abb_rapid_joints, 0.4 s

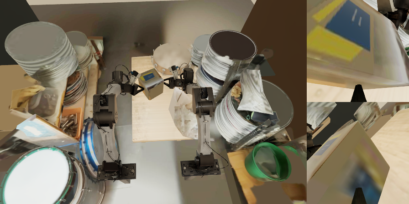R joints 1 143 96 16 -67 9, 558 -62 72, 31 93 -20, 72 -36 -59, 0. L joints -2 127 89 -22 56 21, 491 77 86, 27 -83 -48, -71 -51 48, 0. Camera -146 31 964, 52 -2 -85, -5 -100 -1
T_ROB_R: MoveAbsJ [1.2,142.6,96.1,16.2,-67.5,8.7], vmax, fine, tool0;
T_ROB_R: g_MoveTo 0.0;
T_ROB_L: MoveAbsJ [-1.8,126.5,89.4,-22.0,55.9,20.7], vmax, fine, tool0;
T_ROB_L: g_MoveTo 0.0;

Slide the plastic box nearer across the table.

T_ROB_R: MoveAbsJ [3.6,132.0,76.4,25.7,-71.6,18.9], vmax, fine, tool0;
T_ROB_L: MoveAbsJ [-0.8,121.1,81.8,-25.5,61.1,20.2], vmax, fine, tool0;
